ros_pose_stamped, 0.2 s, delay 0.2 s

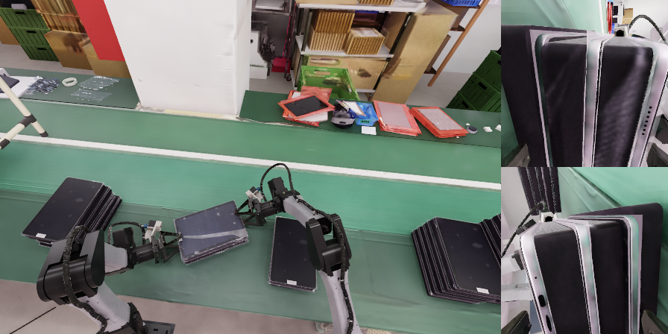R 402 38 73, -27 91 -33, 9 -31 -94, 90. L 282 257 58, 51 -83 -21, 7 -20 98, 92. Camera -42 -14 890, 66 4 -75, 10 -99 3
right_pose: {position: {x: 0.4024, y: 0.0380, z: 0.0732}, orientation: {x: -0.806, y: -0.117, z: 0.083, w: 0.574}}
right_gripper: {position: 0.0898}
left_pose: {position: {x: 0.2821, y: 0.2568, z: 0.0581}, orientation: {x: 0.753, y: 0.194, z: 0.183, w: 0.601}}
left_gripper: {position: 0.0922}

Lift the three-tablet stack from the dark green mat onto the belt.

right_pose: {position: {x: 0.3908, y: 0.0454, z: 0.0730}, orientation: {x: -0.805, y: -0.118, z: 0.090, w: 0.574}}
right_gripper: {position: 0.0901}
left_pose: {position: {x: 0.2820, y: 0.2568, z: 0.0581}, orientation: {x: 0.753, y: 0.194, z: 0.183, w: 0.602}}
left_gripper: {position: 0.0929}
